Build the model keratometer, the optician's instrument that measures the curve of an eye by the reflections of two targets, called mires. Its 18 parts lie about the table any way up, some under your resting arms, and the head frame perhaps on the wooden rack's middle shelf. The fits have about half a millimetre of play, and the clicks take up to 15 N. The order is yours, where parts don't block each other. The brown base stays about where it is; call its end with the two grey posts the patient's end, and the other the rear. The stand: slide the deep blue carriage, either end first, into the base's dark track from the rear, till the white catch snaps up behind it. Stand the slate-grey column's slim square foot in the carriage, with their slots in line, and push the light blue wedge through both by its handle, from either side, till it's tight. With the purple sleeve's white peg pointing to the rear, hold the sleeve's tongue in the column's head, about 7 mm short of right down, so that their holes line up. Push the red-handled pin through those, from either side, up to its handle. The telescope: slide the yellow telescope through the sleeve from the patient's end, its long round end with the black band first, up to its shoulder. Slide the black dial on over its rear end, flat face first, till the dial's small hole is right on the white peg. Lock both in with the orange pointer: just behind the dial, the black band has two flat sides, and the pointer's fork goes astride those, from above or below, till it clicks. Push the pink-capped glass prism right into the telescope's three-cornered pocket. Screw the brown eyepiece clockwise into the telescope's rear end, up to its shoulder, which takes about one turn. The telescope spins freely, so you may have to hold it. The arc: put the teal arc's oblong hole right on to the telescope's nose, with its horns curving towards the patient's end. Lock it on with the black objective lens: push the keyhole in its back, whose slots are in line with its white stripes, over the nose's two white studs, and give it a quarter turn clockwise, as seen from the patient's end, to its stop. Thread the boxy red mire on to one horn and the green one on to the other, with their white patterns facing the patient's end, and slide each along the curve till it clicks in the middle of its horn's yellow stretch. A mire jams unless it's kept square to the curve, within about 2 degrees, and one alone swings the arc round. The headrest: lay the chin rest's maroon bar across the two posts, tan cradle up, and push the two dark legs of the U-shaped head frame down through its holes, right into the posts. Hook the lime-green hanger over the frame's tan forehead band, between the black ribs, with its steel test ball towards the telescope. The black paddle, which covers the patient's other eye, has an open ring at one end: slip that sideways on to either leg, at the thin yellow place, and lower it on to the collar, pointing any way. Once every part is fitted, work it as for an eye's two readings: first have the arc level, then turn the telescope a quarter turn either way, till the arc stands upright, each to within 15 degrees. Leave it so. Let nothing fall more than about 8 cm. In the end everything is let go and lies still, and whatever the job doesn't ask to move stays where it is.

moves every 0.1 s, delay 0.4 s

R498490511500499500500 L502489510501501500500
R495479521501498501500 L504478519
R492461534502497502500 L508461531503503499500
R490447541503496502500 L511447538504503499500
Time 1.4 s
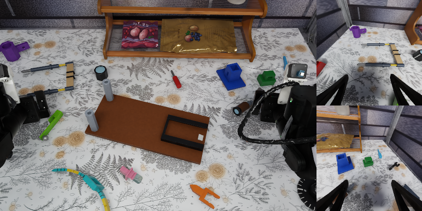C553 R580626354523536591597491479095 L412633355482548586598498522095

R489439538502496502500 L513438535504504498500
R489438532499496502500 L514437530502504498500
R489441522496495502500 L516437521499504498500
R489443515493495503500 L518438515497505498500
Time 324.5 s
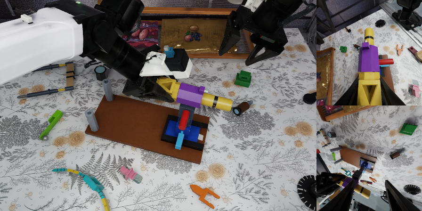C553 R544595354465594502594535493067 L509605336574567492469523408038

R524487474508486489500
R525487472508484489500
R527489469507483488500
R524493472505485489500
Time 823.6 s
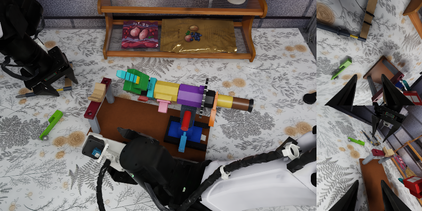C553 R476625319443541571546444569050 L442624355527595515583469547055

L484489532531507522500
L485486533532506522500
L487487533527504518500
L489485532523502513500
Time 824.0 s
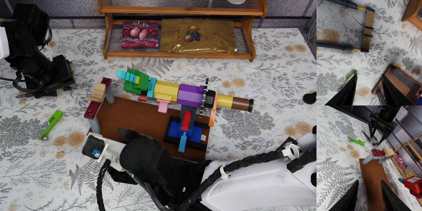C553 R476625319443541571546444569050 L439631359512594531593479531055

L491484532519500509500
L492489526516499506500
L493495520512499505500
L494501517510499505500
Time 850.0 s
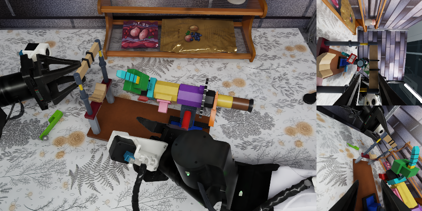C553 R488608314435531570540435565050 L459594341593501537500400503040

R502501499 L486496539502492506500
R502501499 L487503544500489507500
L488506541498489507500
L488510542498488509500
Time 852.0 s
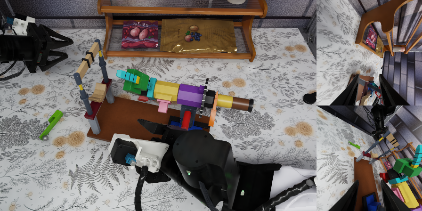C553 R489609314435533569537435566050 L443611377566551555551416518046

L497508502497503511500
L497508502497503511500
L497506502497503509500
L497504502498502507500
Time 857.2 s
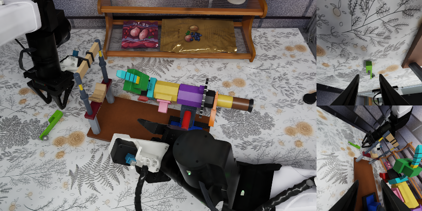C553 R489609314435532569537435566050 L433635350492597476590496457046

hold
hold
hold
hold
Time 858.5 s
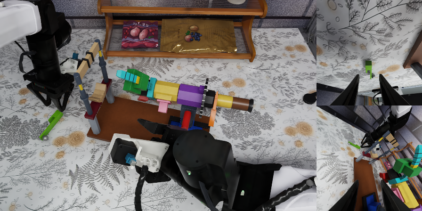C553 R489609314435532569537435566050 L432637348491596475590498457046

L499510502502499501500
L499508502
L499507501501499500500
L499508500
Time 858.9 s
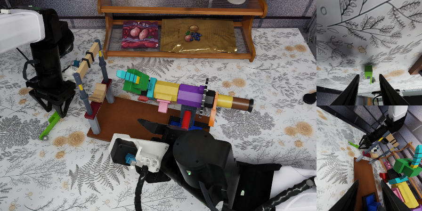C553 R489609314435532569537435566050 L432641346489596474591499458046

L499505502
L499504502
L499502503
L499501504
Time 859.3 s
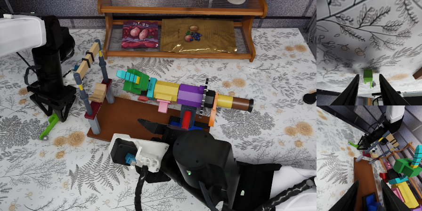C553 R489609314435532569537435566050 L432644345488596474591500458046

L499500504
L500500503
L500500503
L500500502
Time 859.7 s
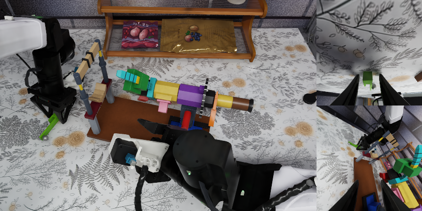C553 R489609314435532569537435566050 L432645345488596473591500458046

hold
L500499501500500500460
L500499500500500500460
L500499500500500500474
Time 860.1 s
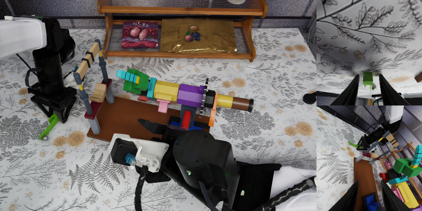C553 R489609314435532569537435566050 L432645345488596474591500458046

L501499500500500500485
L500499500500500500485
L500499500500500500485
hold
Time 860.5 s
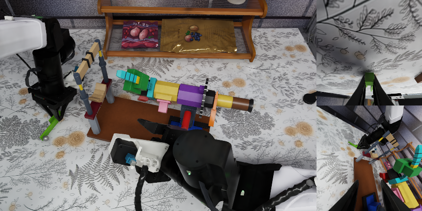C553 R489609314435532569537435566050 L432645346488596475591500458016

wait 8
L500489500
L500478500
L500462500
L501451500
L503440499503501499490
L506434497505502499490
L509431494508502499490
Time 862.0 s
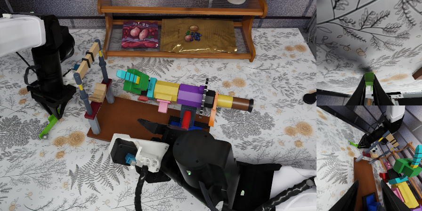C553 R489609314435532569537435566050 L432642346488596475591500458016

L512430493510503499490
L515434495514504498490
L515438497516504498490
L514439494517503498490
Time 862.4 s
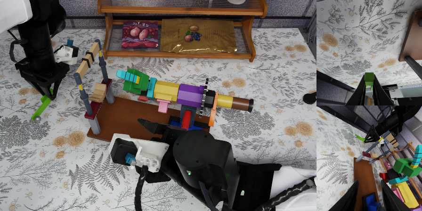C553 R489609314435532569537435566050 L432623349489598484591503458016

L514439493518503498490
L514439487519503498490
L514438482520503498490
L513440474519502497490
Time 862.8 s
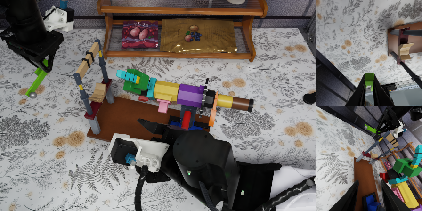C553 R489609314435532569537435566050 L437603351492600503589508456016

L512441472520502497490
L510446468519502496490
L510452465519501496490
L511459475520501494490
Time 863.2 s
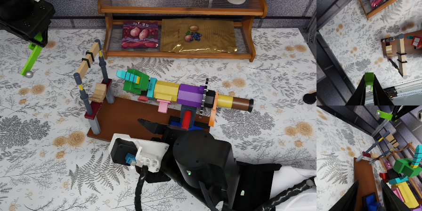C553 R489609314435532569537435566050 L443579347498595530588516455016

L514465487521500493490
L518472505522499491490
L524474517524498489490
L527478525525498487490
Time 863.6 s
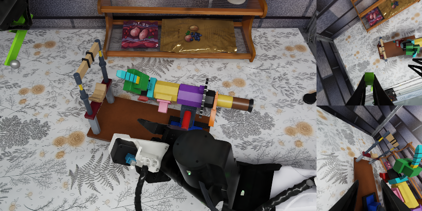C553 R489609314435532569537435566050 L447559334505586550587521455016

L529477529526497485490
L530479532525497484490
L531480534524496483490
L530484534522496484490
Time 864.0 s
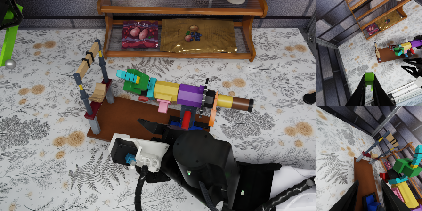C553 R489609314435532569537435566050 L451552326512576564587522457016

L528487532520496485490
L525488530519496485490
L522489528517497486490
L520490525516497487490
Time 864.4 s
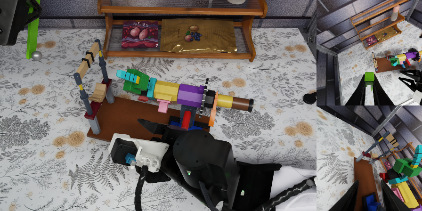C553 R489609314435532569537435566050 L457551330519562576590519461016

L518490523514497489490
L517490520513498490490
L513488517511498492490
L511489515510498492490
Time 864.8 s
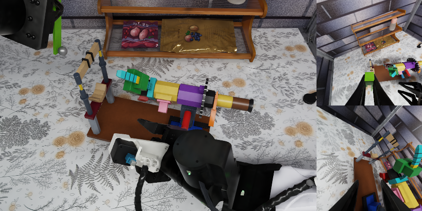C553 R489609314435532569537435566050 L462553334523553582592515464016

L510491514509498493490
L510495514509498493490
L511497514509498493490
L510495513508499494490
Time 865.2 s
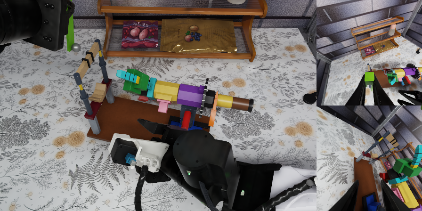C553 R489609314435532569537435566050 L465554337525546585593512466016

L509491512507499495490
L507488511507499495490
L507489510506499496490
L507490509506499496490
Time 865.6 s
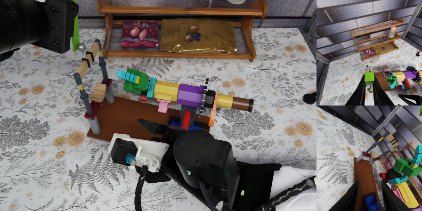C553 R489609314435532569537435566050 L467556338525543587594510468016

L506491509506499496490
L506492509505499497490
L505495507504499498490
L504497506
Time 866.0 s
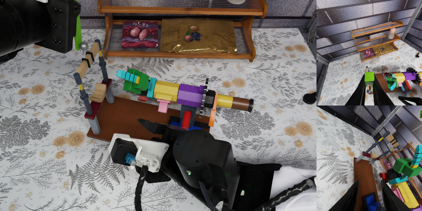C553 R489609314435532569537435566050 L467556339526541587594509468016

L503500504
L501502502
L501502501
hold
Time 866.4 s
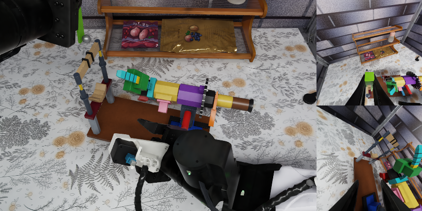C553 R489609314435532569537435566050 L468553340526537589595508469016

L502507502500500499490
L505512504502500497490
L506516505503500496490
L506514504504499495490
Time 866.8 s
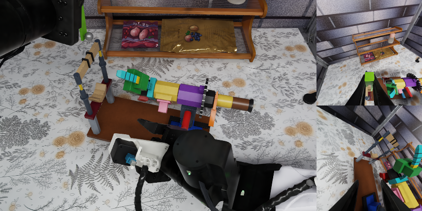C553 R489609314435532569537435566050 L469553341526535590595508470016

L504505503506499493490
L503501503507499492490
L501500503507498493490
L501499502506498493490
